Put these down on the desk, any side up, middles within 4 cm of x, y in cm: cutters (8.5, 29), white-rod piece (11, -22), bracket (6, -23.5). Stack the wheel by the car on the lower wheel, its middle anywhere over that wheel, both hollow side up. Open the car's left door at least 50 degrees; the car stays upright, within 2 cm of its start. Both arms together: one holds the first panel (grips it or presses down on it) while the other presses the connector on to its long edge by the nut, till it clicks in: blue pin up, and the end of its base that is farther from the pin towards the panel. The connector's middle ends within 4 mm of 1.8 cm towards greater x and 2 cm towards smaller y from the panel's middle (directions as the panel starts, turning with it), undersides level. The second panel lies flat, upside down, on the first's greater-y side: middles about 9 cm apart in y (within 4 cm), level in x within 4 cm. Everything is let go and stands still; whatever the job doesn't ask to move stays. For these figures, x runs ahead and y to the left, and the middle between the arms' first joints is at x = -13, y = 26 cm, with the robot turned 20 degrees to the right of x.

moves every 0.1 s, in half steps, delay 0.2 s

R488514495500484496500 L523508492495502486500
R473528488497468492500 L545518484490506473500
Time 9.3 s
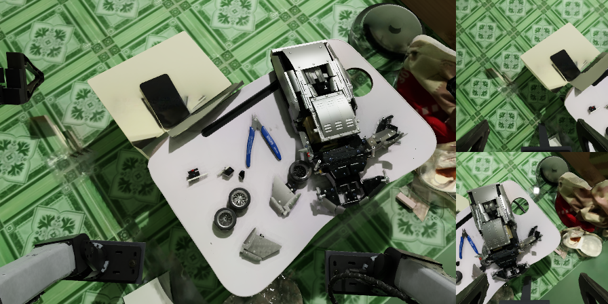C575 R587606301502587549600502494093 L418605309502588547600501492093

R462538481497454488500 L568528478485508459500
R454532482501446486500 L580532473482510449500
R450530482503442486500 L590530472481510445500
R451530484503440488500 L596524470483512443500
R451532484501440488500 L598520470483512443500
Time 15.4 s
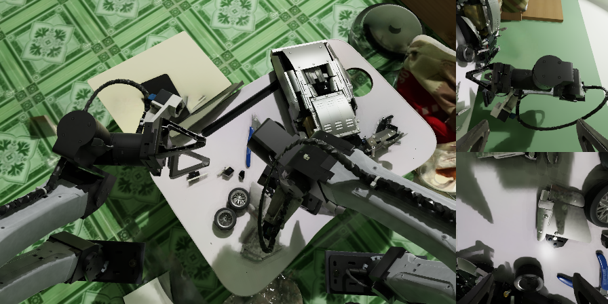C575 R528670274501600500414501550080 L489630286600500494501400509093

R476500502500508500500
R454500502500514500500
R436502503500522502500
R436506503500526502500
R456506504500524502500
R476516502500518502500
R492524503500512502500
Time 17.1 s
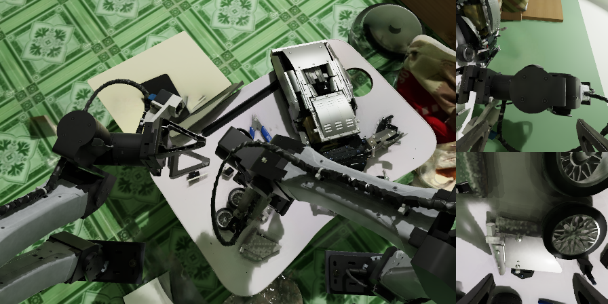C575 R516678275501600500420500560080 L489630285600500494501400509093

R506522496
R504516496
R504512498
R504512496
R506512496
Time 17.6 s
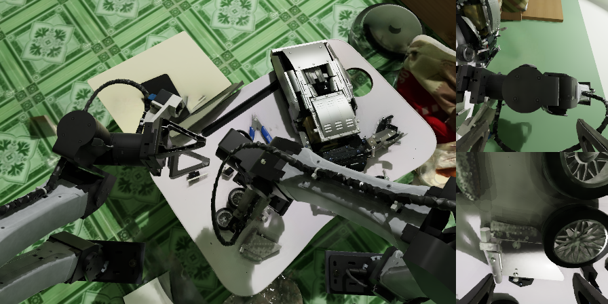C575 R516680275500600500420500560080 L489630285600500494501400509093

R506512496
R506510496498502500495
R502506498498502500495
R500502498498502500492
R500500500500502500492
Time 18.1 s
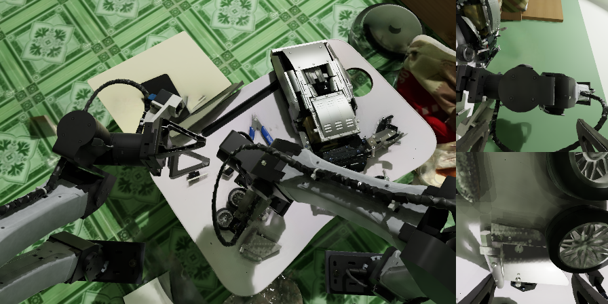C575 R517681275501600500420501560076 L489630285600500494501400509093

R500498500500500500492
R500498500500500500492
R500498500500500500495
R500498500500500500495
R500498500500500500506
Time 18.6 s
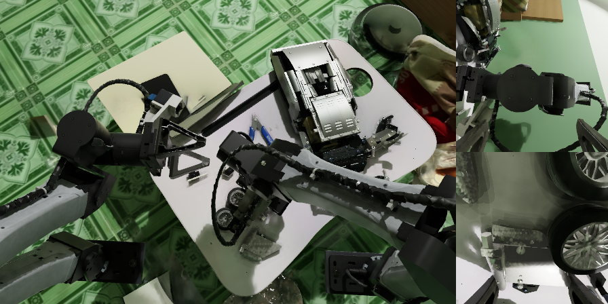C575 R517681275501600500421501561070 L489630285600500494501400509093

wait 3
R502476500498502504500
R506456500497502508500
R500444502492508523500
R491436509489512539500
R477444514488514547500
R469458511484510551500
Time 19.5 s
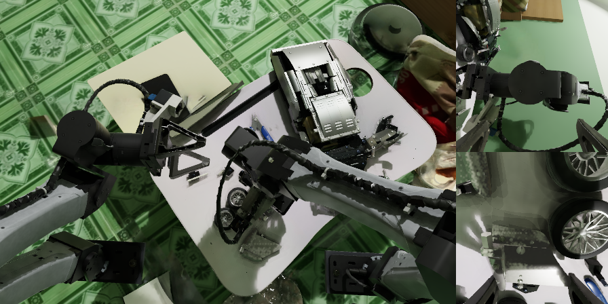C575 R517676276493600498424497565070 L489630285600500494501400509093

R460468507484508551500
R455468510485508555500
R449460512487510557500 L499510506504500500500
R447454516489510561500 L495518510510500499500
R447452516489512561500 L493526515514500499500
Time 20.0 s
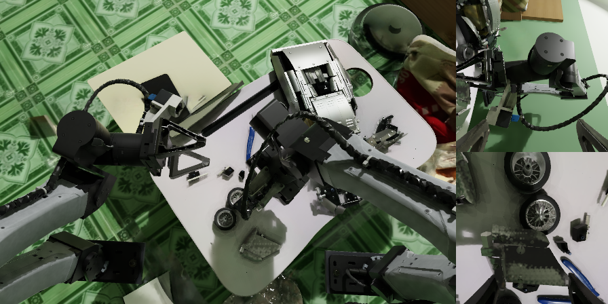C575 R514671279466594490435484575070 L489630285600500494501400509093

R449450518489514561500 L491530517516498499500
R447446518489514563500 L489528517518498499500
R448444520489514563500 L489528515520500498500
R448440522489514563500 L489530515520500498500
R448436524489514563500 L489532515520500498500
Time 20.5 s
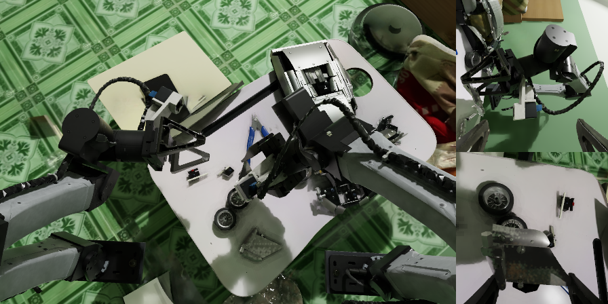C575 R508667282441580488449475582070 L488634288600500494501400503093

R450434526489516565500 L489530515520500498500
R452432526491516565500 L489526515520500498500
R454430528491516565500 L493516509516500499500
R452424530493516565500 L496508504512500499500
R454422532495514565500 L496504500508500499500
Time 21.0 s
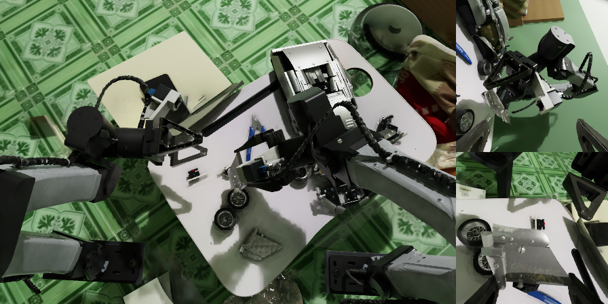C575 R502662284416554491472472592070 L486640292600501494500400493093

R458426532495514563500 L496506502
R468436527500510548500 L498506502
R472434526502508546500 L498508502
R474432524505508542500 L498508502
R477442518505506540500 L498506502
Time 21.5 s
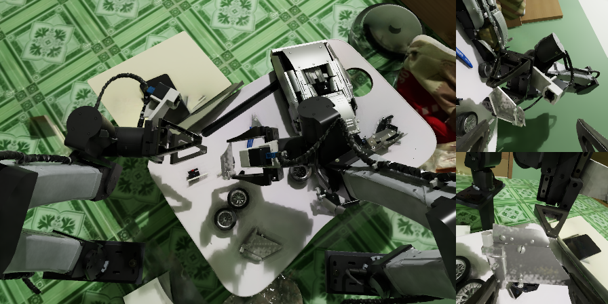C575 R496656289404528498491475596070 L486640291600500494499401489093

R485450511507504532500 L498504500
R485448511507504532500
R485448509506504530500
R485452507504506530500
R486456505506506528500
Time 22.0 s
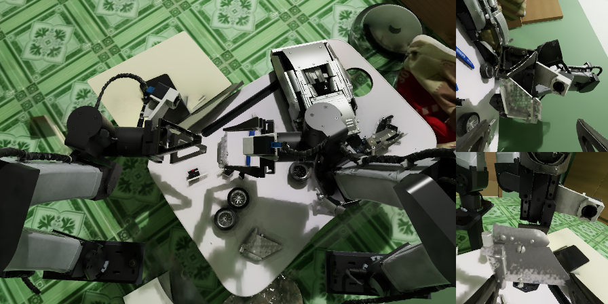C575 R493652292401512503500477597070 L486641292600500494500401489093

R490460505508506521500
R494464504509506517500
R498470504511506511500
R498478504511504509500
R498484504509504507500
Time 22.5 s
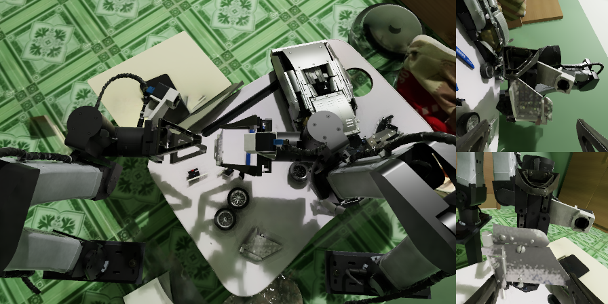C575 R492649292400504503502479598070 L486641292600500494500401489093

R498484504509504507500
R498486502506504505500
R500490502504502504500
R500494502
hold
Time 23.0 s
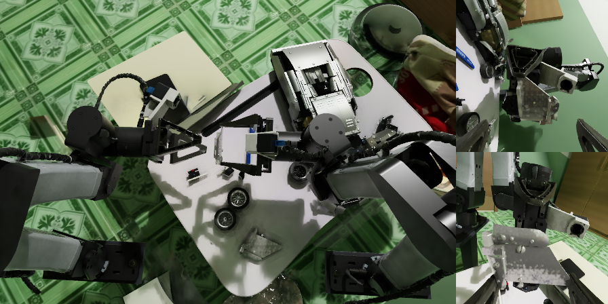C575 R491647292400501505504476597070 L486641292600500494500401489093

hold
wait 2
L516500499
L528498500502500500500
L534498501
L528496504
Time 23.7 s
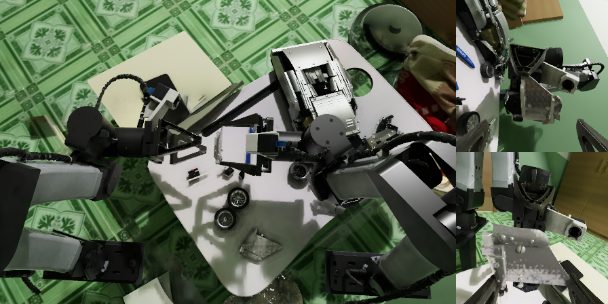C575 R491646293400500505505475597070 L487641291600501493500400490093

L525492510506496498500
L525490512506496498500
L527488512506496498500
L525486512506496498500
L525488512506496498500
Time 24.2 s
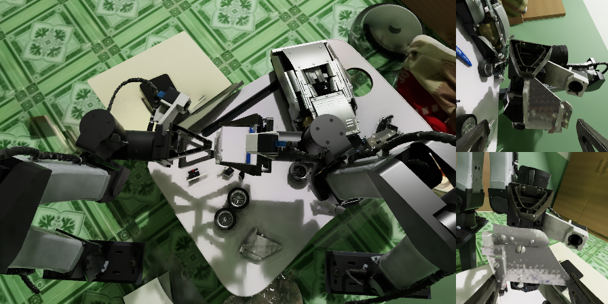C575 R491646293400500505505475597070 L491642290600501492500400491093

L525488512
L523490510
L517488511
L513490511
L511490511
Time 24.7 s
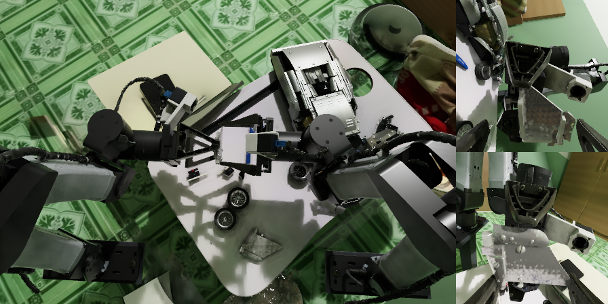C575 R491647293400501505505476597070 L494642290600501493500400490093

L511490509
L511488509504500498495
L509488507504500498495
L507490507504500498492
L504496504502498500492
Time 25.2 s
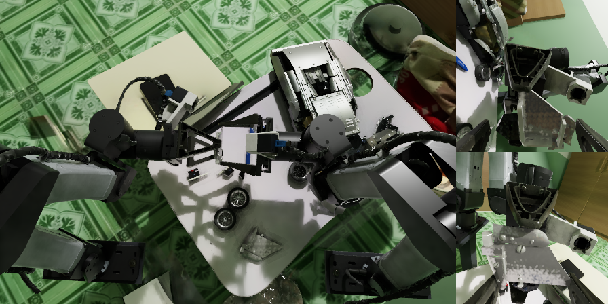C575 R491647293400501505505476597070 L495641291600500493500401489089

L502498502500498500492
L502498500500500500492
L500498500500500500492
L500498500500500500492
L500498500500500500492
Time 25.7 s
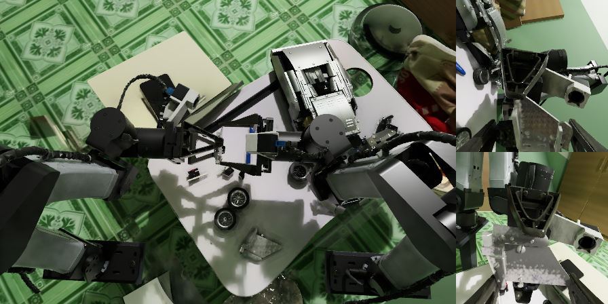C575 R491647293400501505505476597070 L495641291600500494500401488074

L500498500500500500495
L500498500500500500495
L500498500500500500506
hold
hold
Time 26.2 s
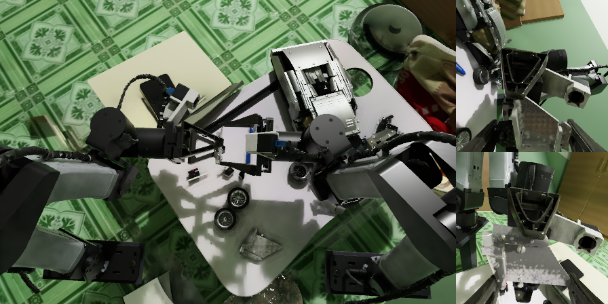C575 R491647293400501505505476597070 L495641291600500494500401488074

hold
R500498500502500500516
R500500500502500500516
R500500500502500500510
hold
R518500499 L481504494
R532498497 L465506489502502502500
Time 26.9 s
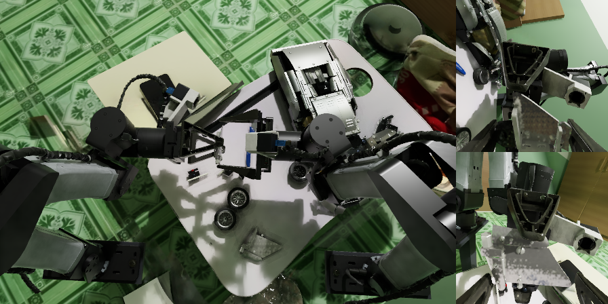C575 R491646293400500505505476597085 L495641291600500494500401489074

R542498499498502498500 L462512479505504510500
R544500492498500494500 L467518469507508517500
R535504489493500491500 L481528459506512524500
R527512488491500487500 L486544457500512530500
R521520488486502481500 L490556455499512536500
R517528491484504479500 L492556451501514540500
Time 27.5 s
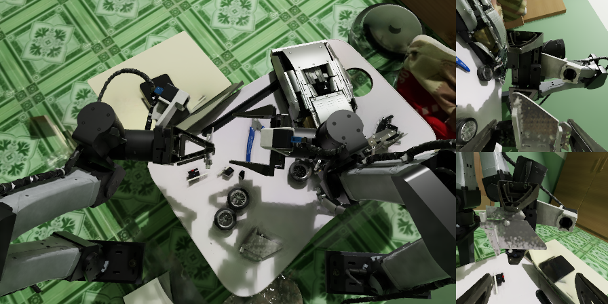C575 R498643294400502508507474596085 L491639288599508493507402479074

R515532491482506475500 L495560440504516546500
R516538495480508474500 L495564436506516550500
R514538497478510472500 L492568432506516554500
R512536501478510472500 L490566433509514555500
R510534503479512470500 L491562435511514555500
